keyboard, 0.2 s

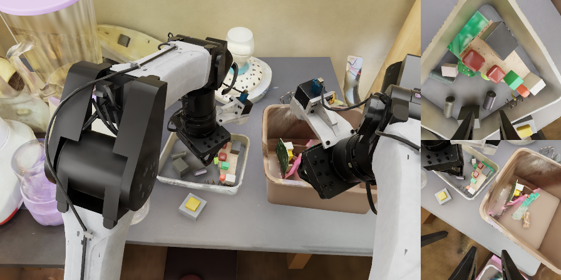R 153 478 323, -27 86 44, 88 3 47, 29. L -15 610 442, 3 100 -1, 60 -2 -80, 29. Camera 665, 0 78 62, 100 0 0

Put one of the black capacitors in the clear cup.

L> x1
